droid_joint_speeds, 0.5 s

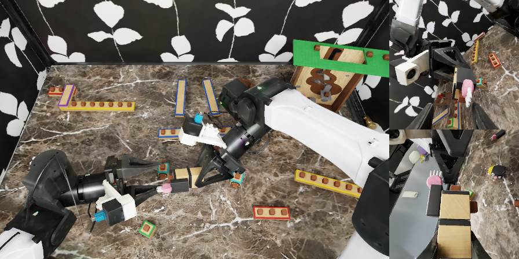R joints 33 106 87 -74 -59 -55, 202 -1 194, -50 70 -51, 81 18 -55, 31. L joints -17 51 17 23 60 59, 191 92 219, 21 -97 -9, -64 -7 -76, 48. Camera 1 5 712, 53 1 -85, 0 -100 -1

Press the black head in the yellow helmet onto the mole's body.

[0.00, 0.00, 0.01, -0.01, 0.00, 0.00, 1.00, -0.03, -0.43, 0.06, -0.76, -0.50, -0.28, 0.46]
